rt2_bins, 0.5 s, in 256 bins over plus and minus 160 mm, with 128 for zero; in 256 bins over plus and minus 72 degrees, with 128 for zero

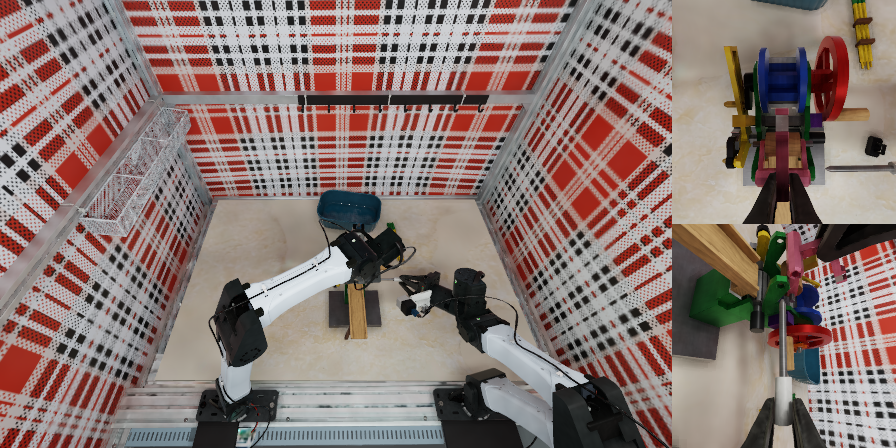R 279 -141 156, 60 72 -35, 50 1 87, 12. L 287 -6 201, 49 2 -87, 1 -100 -1, 8. Camera -125 52 895, 64 0 -77, -1 -100 0

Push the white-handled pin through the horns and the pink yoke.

0 128 128 128 128 128 128 254 128 128 124 128 129 129 255
